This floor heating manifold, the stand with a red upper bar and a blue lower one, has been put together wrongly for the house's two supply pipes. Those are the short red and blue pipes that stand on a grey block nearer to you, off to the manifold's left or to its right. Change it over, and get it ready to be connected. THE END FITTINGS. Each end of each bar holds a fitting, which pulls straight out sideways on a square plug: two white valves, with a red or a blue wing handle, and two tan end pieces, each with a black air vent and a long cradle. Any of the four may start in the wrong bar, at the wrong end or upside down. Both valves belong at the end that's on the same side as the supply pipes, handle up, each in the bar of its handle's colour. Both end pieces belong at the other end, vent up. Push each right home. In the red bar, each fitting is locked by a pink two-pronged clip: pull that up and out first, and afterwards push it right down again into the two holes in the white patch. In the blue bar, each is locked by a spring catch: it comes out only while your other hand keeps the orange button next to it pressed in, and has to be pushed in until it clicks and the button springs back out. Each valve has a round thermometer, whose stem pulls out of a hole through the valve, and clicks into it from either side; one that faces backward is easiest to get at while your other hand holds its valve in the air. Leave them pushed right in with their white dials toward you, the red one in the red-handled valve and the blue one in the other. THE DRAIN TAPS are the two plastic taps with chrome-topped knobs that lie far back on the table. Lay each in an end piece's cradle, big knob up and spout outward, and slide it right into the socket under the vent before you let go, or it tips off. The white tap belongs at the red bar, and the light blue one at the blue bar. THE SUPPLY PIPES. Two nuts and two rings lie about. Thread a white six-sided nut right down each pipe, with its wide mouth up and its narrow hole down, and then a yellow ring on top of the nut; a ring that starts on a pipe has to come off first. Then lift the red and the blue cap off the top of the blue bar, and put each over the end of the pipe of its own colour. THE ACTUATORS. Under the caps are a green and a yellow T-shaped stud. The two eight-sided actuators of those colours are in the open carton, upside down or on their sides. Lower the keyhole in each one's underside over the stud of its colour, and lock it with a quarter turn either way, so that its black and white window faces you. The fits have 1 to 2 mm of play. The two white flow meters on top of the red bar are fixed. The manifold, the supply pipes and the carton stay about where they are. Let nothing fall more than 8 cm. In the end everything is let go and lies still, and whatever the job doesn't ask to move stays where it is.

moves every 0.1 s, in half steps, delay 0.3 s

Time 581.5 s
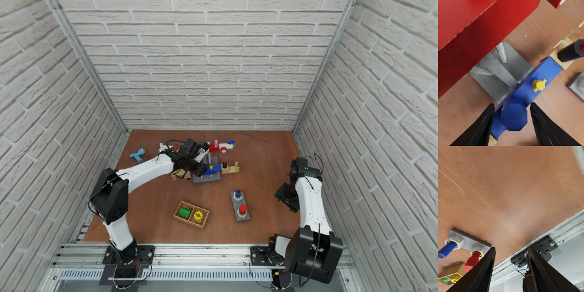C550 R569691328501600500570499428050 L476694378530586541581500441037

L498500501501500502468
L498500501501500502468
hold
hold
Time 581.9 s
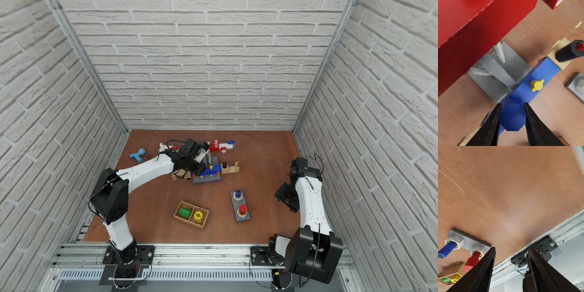C550 R569691328501600500570499428050 L476694378531586540580500440032

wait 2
L496486498
L494470494497500502490
L495454496498500501490
L501436502502500499490
L501448502
L498464501
L496476498
L496478498
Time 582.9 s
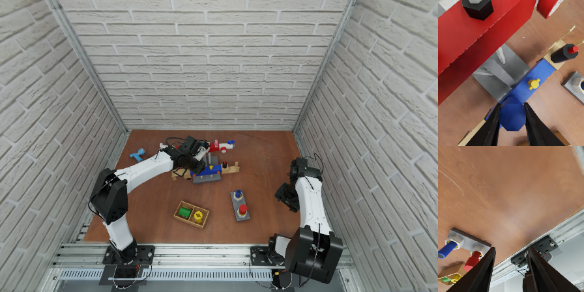C550 R569691328501600500570499428050 L477689378530587540580500440032

L498476501
L501474502
L501474502
L501476502
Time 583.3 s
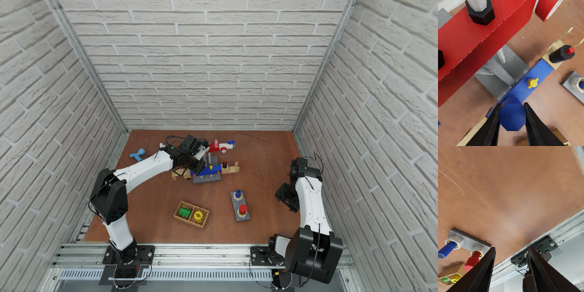C550 R569691328501600500570499428050 L476690378529587539580500440032

L498482501
L497486499
L500488500
L501492502
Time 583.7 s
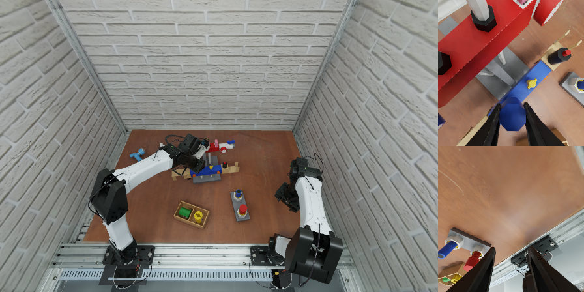C550 R569691328501600500570499428050 L476688378530587539580500440032

hold
hold
hold
hold
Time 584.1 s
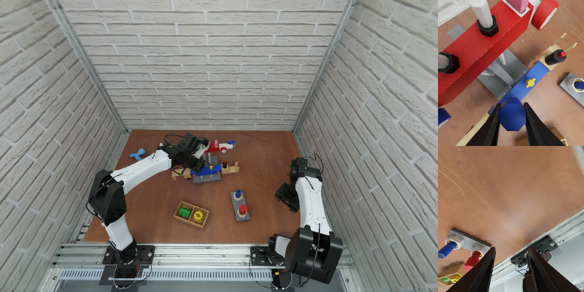C550 R569691328501600500570499428050 L476686378531586540580500440032

L508488490
L516472481503504501490
L549462461499508503490
L579458441498512504490
L605482430493512504490
L614524429486510508490
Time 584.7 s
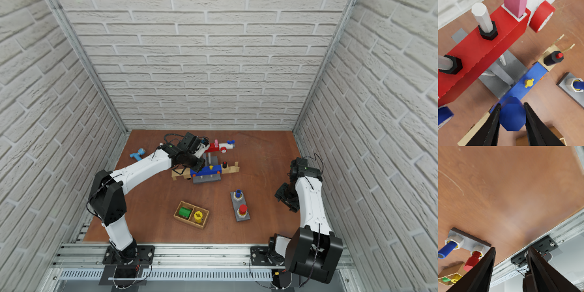C550 R569691328501600500570499428050 L478683376531586541579501438032

L615570435485508509490
L617592439486506508490
L614590438493506504490
L622572443501506497490
